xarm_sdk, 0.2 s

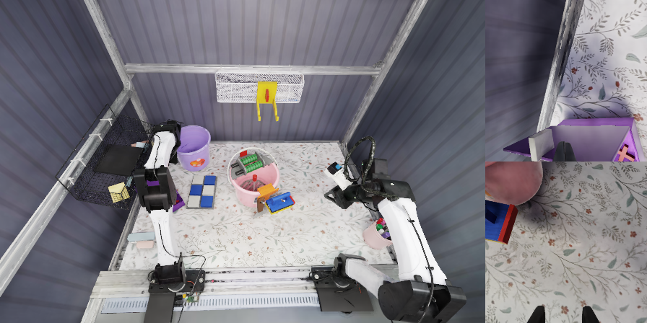R 238 -271 230, 47 34 -81, 56 -83 -3, 28. L 438 434 170, 3 57 -82, 26 -79 -55, 0. Camera -141 71 878, 64 -2 -76, -2 -100 1
right.set_servo_cartesian([238.5, -271.3, 230.3, -178.0, -35.5, 32.8])
right.set_gripper_position(259)
left.set_servo_cartesian([438.2, 434.1, 169.8, -146.1, -9.7, 11.4])
left.set_gripper_position(0)

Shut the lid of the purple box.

right.set_servo_cartesian([238.7, -271.3, 230.5, -178.0, -35.5, 32.9])
right.set_gripper_position(260)
left.set_servo_cartesian([440.7, 444.5, 149.7, -146.0, -9.5, 10.9])
